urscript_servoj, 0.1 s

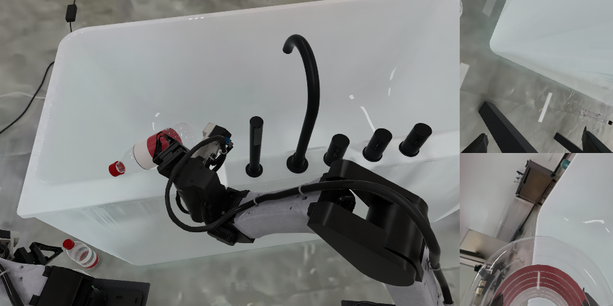R joints 67 122 70 43 36 68, 307 178 731, 85 52 -12, 14 -44 -89, 58. L joints 86 128 46 -29 35 49, 107 503 467, 54 -33 -77, 51 -61 61, 74. Camera -84 -4 1285, 56 8 -83, 9 -100 -4
servoj([1.1779, 2.1232, 1.2173, 0.7515, 0.6279, 1.1889]) # right
rq_move(95) # right
servoj([1.5063, 2.2318, 0.7971, -0.5063, 0.6073, 0.8581]) # left
rq_move(51) # left

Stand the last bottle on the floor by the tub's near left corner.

servoj([1.1959, 2.1738, 1.1858, 0.7908, 0.6325, 1.2909]) # right
rq_move(124) # right
servoj([1.5280, 2.1240, 0.8130, -0.6683, 0.6772, 0.8305]) # left
rq_move(50) # left
